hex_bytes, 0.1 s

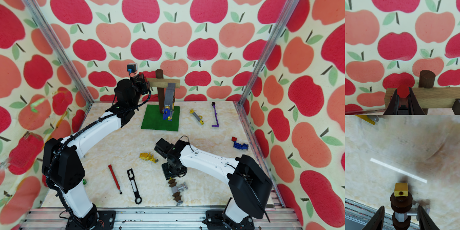R -6 725 231, -12 99 -4, 92 13 36, 48. L -158 415 601, 9 -7 99, 100 1 -9, 14. Camera 798, 0 76 65, 100 0 0

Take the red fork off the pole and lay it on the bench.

8008008008008008007C87FA8038037F97F9808FFF
